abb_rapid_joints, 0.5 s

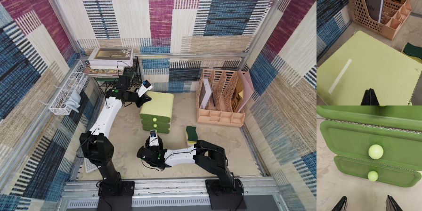R joints 75 119 71 -2 64 46, 268 90 102, 94 4 -35, 5 -100 1, 50. L joints -11 102 105 -51 42 38, 423 110 299, 34 -75 -57, -91 -42 0, 0. Camera -115 54 906, 63 0 -78, -2 -100 -2
T_ROB_R: MoveAbsJ [74.7,118.5,71.0,-1.7,63.6,45.7], vmax, fine, tool0;
T_ROB_R: g_MoveTo 49.8;
T_ROB_L: MoveAbsJ [-10.9,102.3,104.8,-51.3,41.7,38.3], vmax, fine, tool0;
T_ROB_L: g_MoveTo 0.0;

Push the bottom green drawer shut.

T_ROB_R: g_MoveTo 48.8;
T_ROB_L: MoveAbsJ [-10.9,102.5,105.0,-51.9,41.3,38.1], vmax, fine, tool0;
